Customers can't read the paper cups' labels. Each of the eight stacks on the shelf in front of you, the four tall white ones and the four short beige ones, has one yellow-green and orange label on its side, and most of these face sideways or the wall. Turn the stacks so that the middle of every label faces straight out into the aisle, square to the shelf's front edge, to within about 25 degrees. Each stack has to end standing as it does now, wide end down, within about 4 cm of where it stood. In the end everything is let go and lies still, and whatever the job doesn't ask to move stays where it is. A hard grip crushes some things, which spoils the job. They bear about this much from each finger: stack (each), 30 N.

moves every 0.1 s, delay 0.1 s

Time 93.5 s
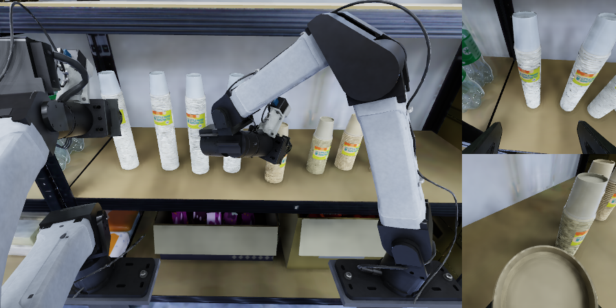C533 R535589391564536568573499432050 L430557368496540592600502503078

R495501501505498499500
R496500501504498499500
R497500500503499499528
R497500500503499499528
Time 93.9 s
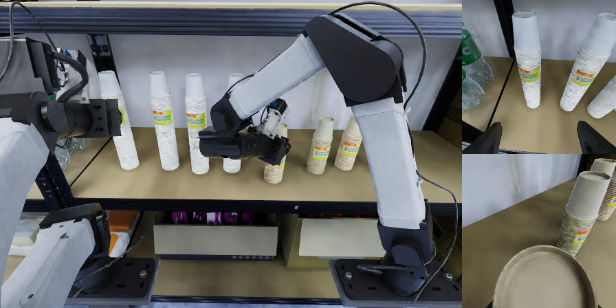C533 R534590392563536568573500432063 L430557368496540592600502503078

R497500500503499499515
R497498500504499500500
R497497500504498500500
R498497501503498499500
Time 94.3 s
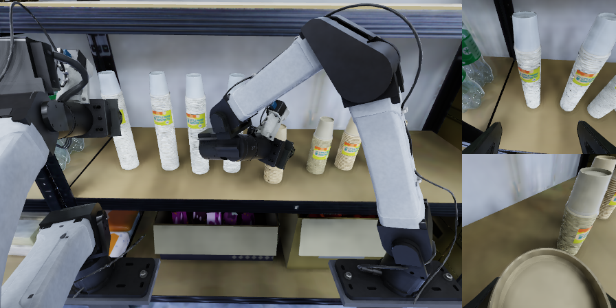C533 R533590391563536569573502432078 L430557368496540592600502503078

R500497500
R502498500
hold
R502500499
